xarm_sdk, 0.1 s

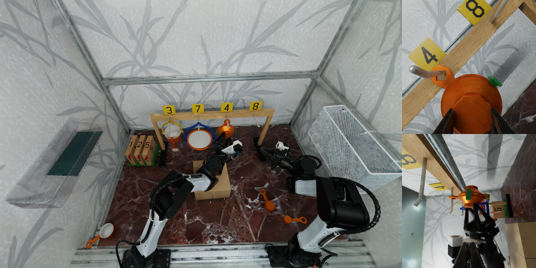R 399 -235 211, 63 77 11, -6 18 -98, 0. L 474 -66 227, 90 -35 25, -7 -70 -71, 42. Camera -54 50 869, 65 1 -76, -2 -100 -3
right.set_servo_cartesian([398.7, -234.7, 210.5, -83.9, 9.0, -38.4])
right.set_gripper_position(0)
left.set_servo_cartesian([474.2, -66.3, 227.3, -70.4, -41.0, -124.1])
left.set_gripper_position(390)

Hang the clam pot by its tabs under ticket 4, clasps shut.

left.set_servo_cartesian([474.7, -66.7, 227.3, -70.4, -40.9, -124.1])
left.set_gripper_position(580)
